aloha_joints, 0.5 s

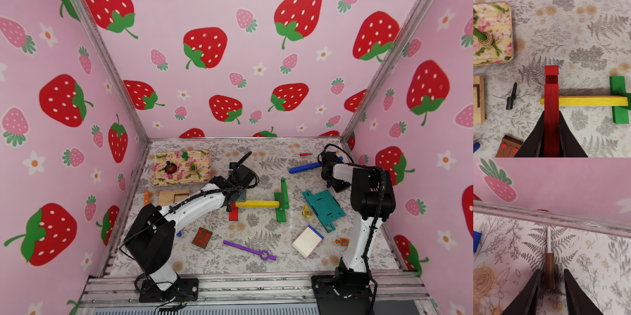R joints -5 123 76 -26 44 66, 419 -462 22, 14 -70 -69, -98 -20 0, 37. L joints -44 96 72 -41 -19 -36, 325 75 131, 51 -4 -86, -5 -100 1, 16. Camera -107 71 893, 63 -1 -78, -2 -100 0
[-0.760, 1.683, 1.256, -0.708, -0.337, -0.631, 0.17, -0.090, 2.148, 1.327, -0.453, 0.760, 1.156, 0.39]

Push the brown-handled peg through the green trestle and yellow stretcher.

[-0.762, 1.684, 1.249, -0.701, -0.337, -0.634, 0.00, -0.098, 2.164, 1.331, -0.430, 0.728, 1.123, 0.38]
